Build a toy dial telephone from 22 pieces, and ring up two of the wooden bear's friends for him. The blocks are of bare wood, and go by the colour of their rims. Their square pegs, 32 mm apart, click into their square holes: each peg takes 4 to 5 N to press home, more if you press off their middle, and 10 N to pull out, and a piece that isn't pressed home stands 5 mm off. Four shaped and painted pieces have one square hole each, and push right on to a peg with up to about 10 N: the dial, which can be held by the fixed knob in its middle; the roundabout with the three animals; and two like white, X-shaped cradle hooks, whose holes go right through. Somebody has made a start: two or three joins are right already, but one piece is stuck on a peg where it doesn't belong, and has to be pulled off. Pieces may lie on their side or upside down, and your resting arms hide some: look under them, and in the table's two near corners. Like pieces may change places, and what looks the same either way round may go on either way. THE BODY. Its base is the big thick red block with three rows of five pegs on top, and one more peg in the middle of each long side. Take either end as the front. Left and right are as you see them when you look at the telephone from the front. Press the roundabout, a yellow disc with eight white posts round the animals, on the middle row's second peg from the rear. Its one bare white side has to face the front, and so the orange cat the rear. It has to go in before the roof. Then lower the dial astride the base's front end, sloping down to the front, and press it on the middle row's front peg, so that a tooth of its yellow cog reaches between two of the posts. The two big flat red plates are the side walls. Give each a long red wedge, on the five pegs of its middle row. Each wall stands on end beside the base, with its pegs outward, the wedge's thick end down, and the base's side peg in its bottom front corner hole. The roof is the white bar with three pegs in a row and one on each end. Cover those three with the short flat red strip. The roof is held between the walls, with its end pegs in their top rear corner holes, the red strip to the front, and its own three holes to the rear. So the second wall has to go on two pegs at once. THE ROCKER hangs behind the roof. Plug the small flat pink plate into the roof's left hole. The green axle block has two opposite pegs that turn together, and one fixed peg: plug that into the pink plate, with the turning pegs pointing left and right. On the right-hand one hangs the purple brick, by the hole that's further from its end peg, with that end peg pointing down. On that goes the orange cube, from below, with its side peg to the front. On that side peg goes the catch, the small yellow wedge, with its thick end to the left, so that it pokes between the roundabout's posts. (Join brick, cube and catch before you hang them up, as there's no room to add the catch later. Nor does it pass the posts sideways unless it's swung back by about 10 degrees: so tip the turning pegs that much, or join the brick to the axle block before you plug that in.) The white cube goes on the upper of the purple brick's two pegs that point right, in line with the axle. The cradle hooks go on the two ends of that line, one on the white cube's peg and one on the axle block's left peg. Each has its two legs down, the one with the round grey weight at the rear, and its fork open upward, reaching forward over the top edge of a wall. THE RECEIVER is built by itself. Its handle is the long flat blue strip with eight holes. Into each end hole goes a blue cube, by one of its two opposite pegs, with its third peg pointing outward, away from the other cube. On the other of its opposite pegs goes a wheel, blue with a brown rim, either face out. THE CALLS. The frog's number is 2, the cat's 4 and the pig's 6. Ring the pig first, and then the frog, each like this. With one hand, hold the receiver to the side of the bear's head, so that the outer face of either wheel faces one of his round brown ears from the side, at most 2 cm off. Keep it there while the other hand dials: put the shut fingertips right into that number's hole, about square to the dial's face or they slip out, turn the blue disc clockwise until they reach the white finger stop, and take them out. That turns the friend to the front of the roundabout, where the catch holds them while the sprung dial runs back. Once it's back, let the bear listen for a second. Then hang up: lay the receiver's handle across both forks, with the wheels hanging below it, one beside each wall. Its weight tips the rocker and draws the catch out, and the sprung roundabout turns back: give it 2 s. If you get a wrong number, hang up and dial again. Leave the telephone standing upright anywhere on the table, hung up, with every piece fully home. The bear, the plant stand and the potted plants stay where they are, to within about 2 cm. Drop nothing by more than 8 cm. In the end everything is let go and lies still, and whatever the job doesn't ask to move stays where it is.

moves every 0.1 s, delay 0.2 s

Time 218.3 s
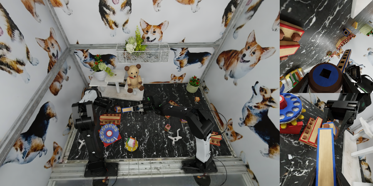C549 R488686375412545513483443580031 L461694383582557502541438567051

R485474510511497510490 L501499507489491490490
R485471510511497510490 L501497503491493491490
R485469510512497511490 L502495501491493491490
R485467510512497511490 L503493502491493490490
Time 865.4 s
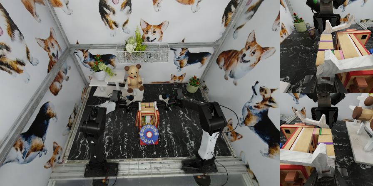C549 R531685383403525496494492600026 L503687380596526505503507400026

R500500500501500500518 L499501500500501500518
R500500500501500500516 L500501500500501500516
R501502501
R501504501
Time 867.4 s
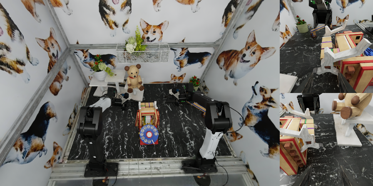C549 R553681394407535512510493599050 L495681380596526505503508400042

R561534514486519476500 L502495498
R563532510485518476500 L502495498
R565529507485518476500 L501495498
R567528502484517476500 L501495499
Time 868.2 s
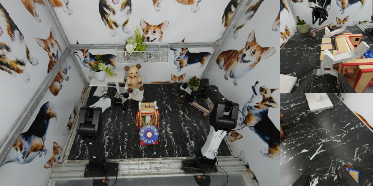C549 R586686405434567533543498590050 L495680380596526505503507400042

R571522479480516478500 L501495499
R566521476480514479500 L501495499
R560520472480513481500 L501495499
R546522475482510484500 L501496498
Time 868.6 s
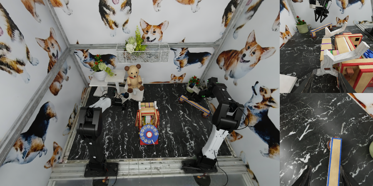C549 R605688405452580535558498582050 L495680380596526505503507400042

R535525478484508487500 L501496499
R522527483486505490500 L501497499
R514527488489503493500 L501497499
R511523489490502495500 L501497499
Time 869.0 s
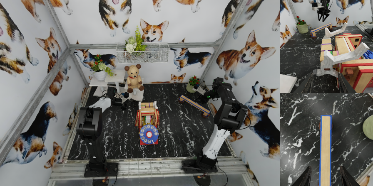C549 R616690402465588532565498576050 L495680380596526505504507400042

R509520488491502495500 L501497499
R508518488491502496500 L501497499
R508517488491502496500 L501497499
R507517488491501496500 L501497499
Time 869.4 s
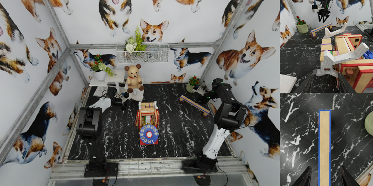C549 R617693401466589530566499575050 L495680380596526505504506400042

R507517488491501496500 L501498499
R508516488492501496500
R507516488492501496500
R507516488492501496500
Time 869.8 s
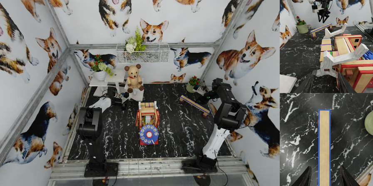C549 R617693402466589530566499575050 L495679380596526505503506400042

R507516488492501496500
R507516488492501496500
R507516488492501496500
R506515488492501497500
R505512490493501497500
R503507493496501498500
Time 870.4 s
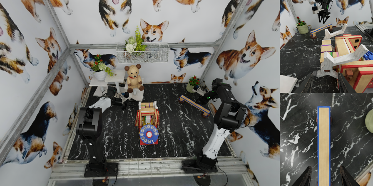C549 R618694401468590529566499575050 L496679380596526505503507400042

R502503495
R501502496
R501499497
R501499498
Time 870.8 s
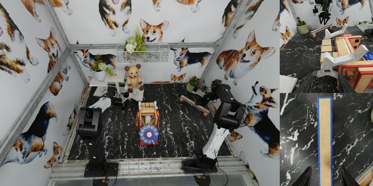C549 R619697399470592525567501574050 L496679380596526505503507400042

R501499498
R501498498
R501498499
R501498499
R501498499
R501498499
R500504501
R499510503
R497515505
R496517506
R497515506
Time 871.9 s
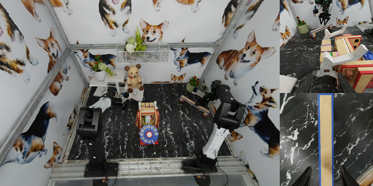C549 R619699399470592524567502574050 L496679380597526505503507400042

R496513505
R495510506
R495510505
R495510505
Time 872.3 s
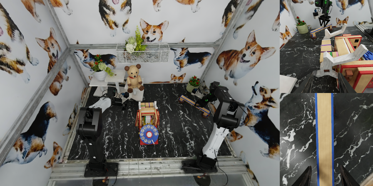C549 R619703400471592524567502574050 L496679380597526505503507400042

R496511504
R496510503499500501500
R496509502
R496506501
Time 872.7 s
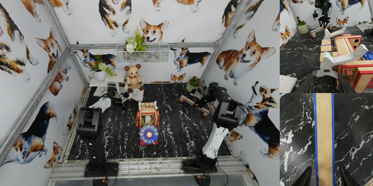C549 R618705401471592524567502574050 L496679380597526505503507400042

R496504501
R496503501
R496503501
R496503501
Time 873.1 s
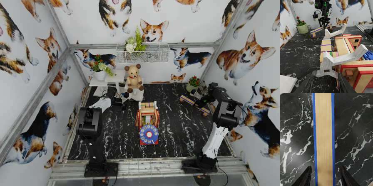C549 R618706401470592524568503574050 L496679380597526505503507400042

R496502501
R496502501500499501460
R496502501500499501460
R496502501500499501469
R496502501500499500470
R496503501500499500470
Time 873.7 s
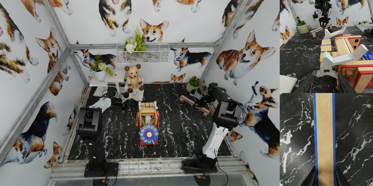C549 R618706401470592524568503574031 L496679380597526505503507400042

R497502501500499501470
R496503501
R496502501
R497502501
R496502501
R496502501
R497503501
R496502501
R497502501
R497502501
R496502501
R496502501
R497503501
R497502501
R497502501
R497502501
R496502501
R496502501
R497502501
R497502501
R497502501
R497502501
R496502501
R497502501
R497502501
R497502501
R497495501
R497489501
R497475502
R498462503
R492449500502504502490
R486442496504509505490
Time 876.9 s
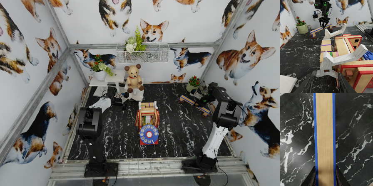C549 R617705401470593523567504574031 L496679380597526505503507400042

R477447489505515509490
R470445488509519512490
R468449494510521515490
R469454504511522516490
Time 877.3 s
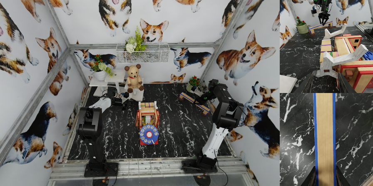C549 R613696399468592524573508568031 L496679380597526505503507400042

R472457516512522518490
R472458519511521519490
R472454521511520521490
R471449522511520521490
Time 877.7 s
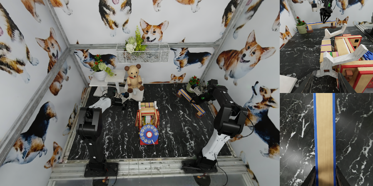C549 R604689397461586533583517553031 L496679380597526505503507400042

R470446521511519523490
R469445520510518523490
R469443519509516524490
R469442519508515525490
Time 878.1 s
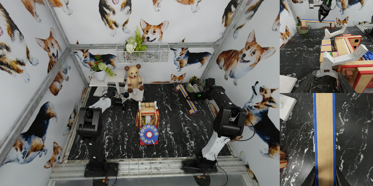C549 R596683402453577543587533536031 L496679380597526505503507400042

R469441517508513526490
R468439515507512527490
R467437512506510527490
R467435510506509527490
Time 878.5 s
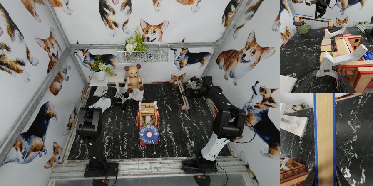C549 R587676406444566550582553522031 L496679380597526505503507400042

R467433508505507527490
R467432506504506527490
R466431504503505527490
R466429503503503527490
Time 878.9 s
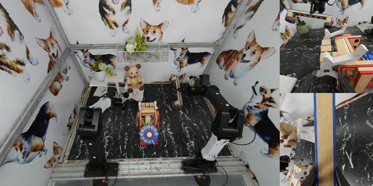C549 R578669408434554552568572511031 L496679380597526505503507400042

R466427501503502527490
R467424499502501527490
R467422498502499526490
R467420496502498526490
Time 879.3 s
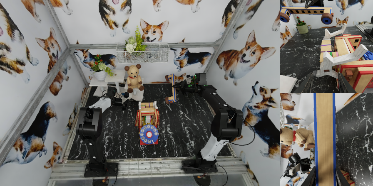C549 R567662409425542551549587499031 L496679380597526505503507400042

R466417496502497525490
R466417497501496525490
R464418500500494524490
R462422505499493523490
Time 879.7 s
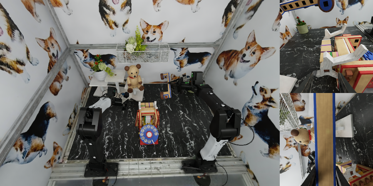C549 R557654409416530546527595486031 L496679380597526505503507400042

R462433510497493521490
R463445512496493518490
R467455509498495514490
R471457506501497511490
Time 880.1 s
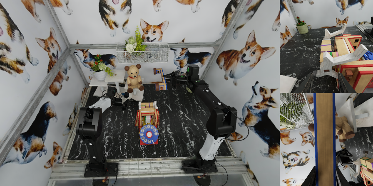C549 R544641411409516538508597477031 L496679380597526505503507400042

R478459501506499508490
R484459500510500506490
R494461501512502504490
R500463504513503504490
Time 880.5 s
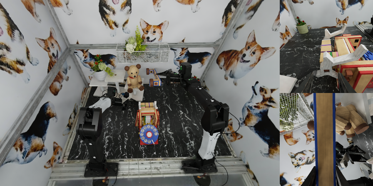C549 R534640413406513532502594466031 L496679380597526505503507400042

R503465505513503503490
R504465505513503503490
R504466504513503502490
R504466504513503502490
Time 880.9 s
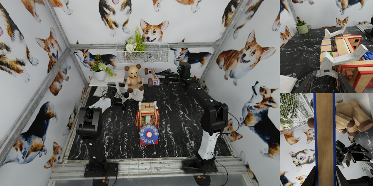C549 R531639412406512531500594465031 L496679380597526505503507400042

R504466503513503502490
R504467503513503502490
R504468503512503502490
R504468503512503502490
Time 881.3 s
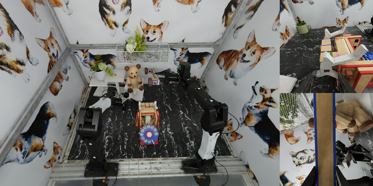C549 R531638412406511531500594466031 L496679380597526505503507400042

R504468503512503502490
R504468503512503502490
R504468503512503502490
R504471502512503502490
R503478501509502502490
R502485499506501501490
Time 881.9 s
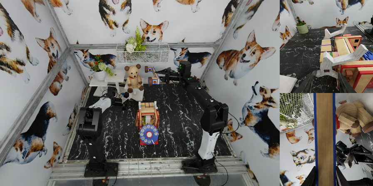C549 R531635413406509532499595470031 L496679380597526505503507400042

R501488498504501501490
R501489497504501501490
R502489497504501501490
R502490497503500501490
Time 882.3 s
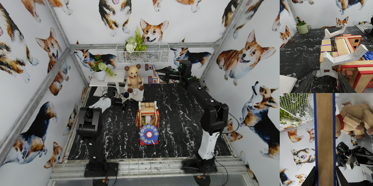C549 R531633414406508533498596473031 L496679380597526505503507400042

R502491497
R501491496
R501491496
R501491496
R501491496
R494491495502501500490
R480491492503501499490
R476491491503502499490
R479490491503501499490
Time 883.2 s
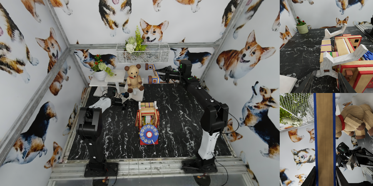C549 R531633414406507534498597474031 L496679380597526505503507400042

R491490494502502500490
R501490498502503500490
R505490500502503500490
R505490499
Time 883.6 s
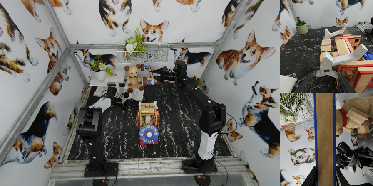C549 R523633412406508533499597475031 L496679380597526505503507400042

R504490498
R504490498
R504490497
R504490497
R504490497
R504490497
R504490497
R504490497
R504491497
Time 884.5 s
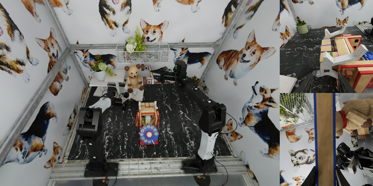C549 R524633412407508535499597475031 L496679380597526505503507400042

R503494498
R502498500
R502500500
R502500500
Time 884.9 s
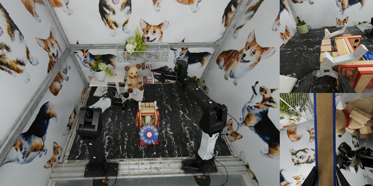C549 R524631411407507535499597476031 L496679380597526505503507400042

hold
hold
hold
hold
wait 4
